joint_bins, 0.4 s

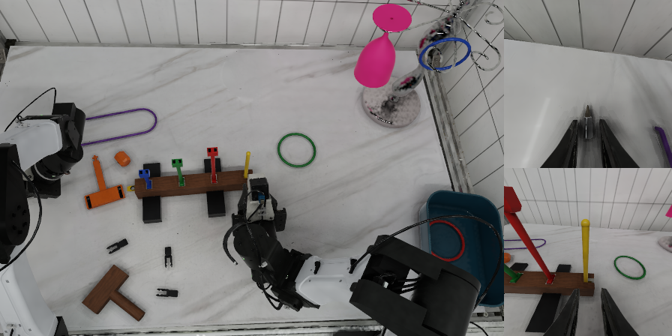R joints 58 103 31 49 51 18, 308 -49 95, 96 10 -25, 10 -99 1, 29. L joints 2 122 75 -50 -44 -102, 341 436 18, -12 69 -71, 98 19 1, 27. Camera 0 11 849, 42 -7 -90, -3 -100 6

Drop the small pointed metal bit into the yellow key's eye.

128 128 128 128 128 128 83 128 128 128 128 128 128 75
